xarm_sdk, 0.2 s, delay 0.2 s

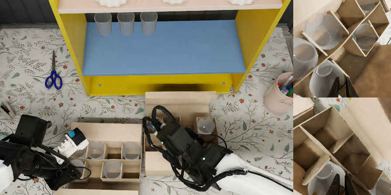R 273 -98 73, 58 11 -81, 66 -65 38, 9. L 174 182 79, 0 -53 -85, -67 -63 39, 10. Camera 2 -8 869, 46 0 -89, -1 -100 0
right.set_servo_cartesian([273.2, -97.8, 73.3, 154.8, -26.8, 57.1])
right.set_gripper_position(84)
left.set_servo_cartesian([174.3, 182.5, 79.2, 155.4, -20.9, -37.7])
left.set_gripper_position(91)

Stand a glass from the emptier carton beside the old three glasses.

right.set_servo_cartesian([265.6, -88.8, 71.6, 171.9, -28.3, 51.1])
right.set_gripper_position(82)
left.set_servo_cartesian([184.9, 190.7, 71.4, 171.4, -21.7, -40.8])
left.set_gripper_position(84)
